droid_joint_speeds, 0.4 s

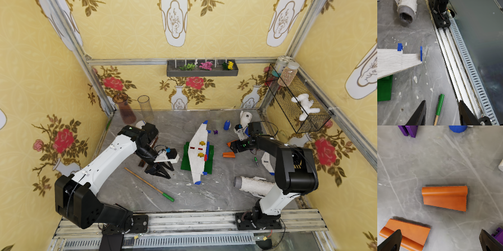R joints -3 98 55 -22 -12 -19, 384 -291 59, 45 18 -87, 32 -95 -4, 92. L joints -25 84 74 -85 48 78, 155 95 227, -36 -66 -66, -93 28 22, 39. Camera -109 17 849, 64 -1 -77, -2 -100 0

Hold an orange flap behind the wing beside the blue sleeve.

[-0.01, -0.01, -0.03, 0.04, -0.01, -0.02, 0.01, 0.00, 0.00, 0.00, 0.00, 0.00, 0.00, 0.57]
